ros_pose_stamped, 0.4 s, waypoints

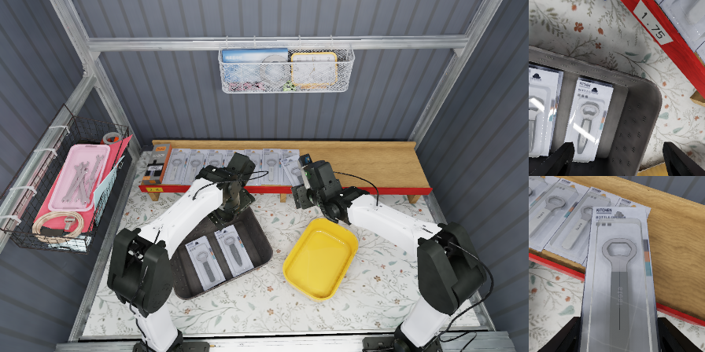R 429 -82 158, 71 17 -69, 31 -95 8, 67. L 354 146 149, 28 3 -96, 64 -75 16, 83. Camera -107 54 902, 62 -1 -78, -2 -100 -1
right_pose: {position: {x: 0.4290, y: -0.0822, z: 0.1582}, orientation: {x: -0.904, y: -0.159, z: -0.396, w: 0.025}}
right_gripper: {position: 0.0675}
left_pose: {position: {x: 0.3541, y: 0.1459, z: 0.1490}, orientation: {x: 0.925, y: 0.351, z: 0.139, w: 0.035}}
left_gripper: {position: 0.0829}

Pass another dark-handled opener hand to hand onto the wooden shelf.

right_pose: {position: {x: 0.4815, y: -0.1255, z: 0.1627}, orientation: {x: -0.924, y: -0.031, z: -0.381, w: -0.002}}
right_gripper: {position: 0.0544}
left_pose: {position: {x: 0.3294, y: 0.1965, z: 0.1278}, orientation: {x: 0.950, y: 0.285, z: 0.126, w: 0.000}}
left_gripper: {position: 0.0840}
